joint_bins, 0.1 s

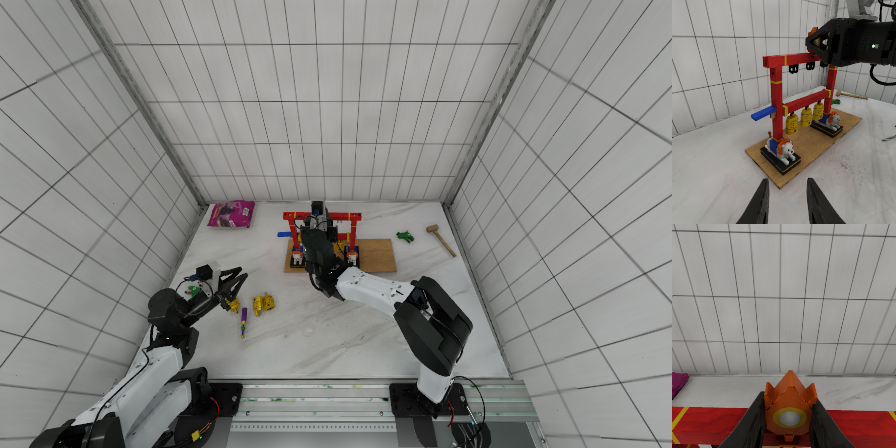R joints 47 104 69 37 49 -1, 435 -14 273, 100 -3 1, -3 -100 1, 30. L joints 9 53 9 42 51 1, 277 212 187, 74 -67 -4, -67 -74 1, 29. Camera -47 -62 794, 64 1 -77, 0 -100 -1

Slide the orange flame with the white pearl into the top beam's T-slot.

128 128 129 127 128 129 46 128 128 128 128 128 128 81
